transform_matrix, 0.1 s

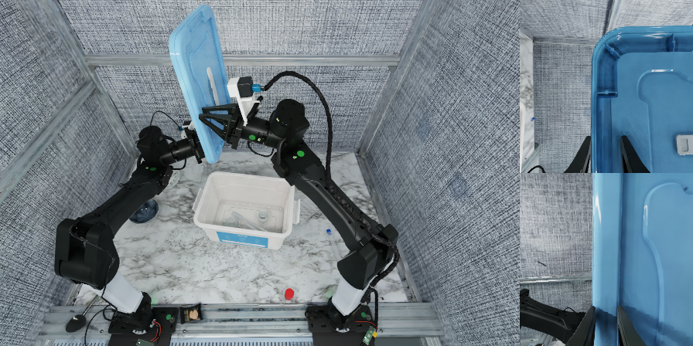R 315 64 550, 16 96 25, 99 -16 -2, 20. L 426 67 388, 41 -91 8, 0 9 100, 29. Camera -131 -53 877, 64 -1 -77, -1 -100 0
right matrix: -0.021 0.987 0.157 0.315 -0.248 -0.157 0.956 0.064 0.968 -0.019 0.248 0.550; gripper: 0.020
left matrix: 0.914 0.000 0.405 0.426 0.404 0.092 -0.910 0.067 -0.038 0.996 0.084 0.388; gripper: 0.029

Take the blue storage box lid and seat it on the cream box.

right matrix: -0.040 0.988 0.151 0.313 -0.260 -0.156 0.953 0.061 0.965 -0.001 0.263 0.557; gripper: 0.000
left matrix: 0.914 0.014 0.405 0.428 0.402 0.091 -0.911 0.075 -0.050 0.996 0.078 0.386; gripper: 0.030
